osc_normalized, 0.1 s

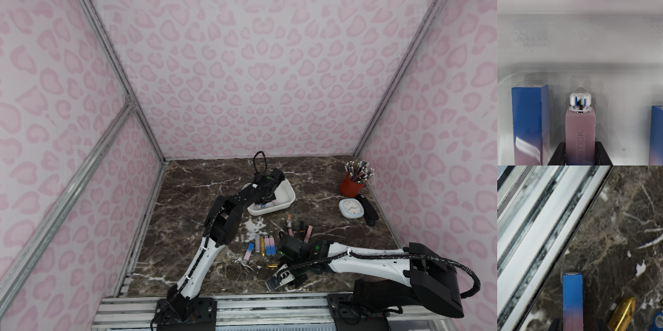R 89 -43 52, -10 41 -91, 86 49 12, 28. L 445 8 21, 33 9 -94, 26 -97 0, 23. Camera -90 77 893, 66 -1 -75, -2 -100 -1

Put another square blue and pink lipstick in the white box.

[-0.004, -0.006, -0.040, -0.036, 0.019, 0.000, 0.40, -0.008, 0.004, 0.049, 0.000, 0.000, 0.000, 0.27]
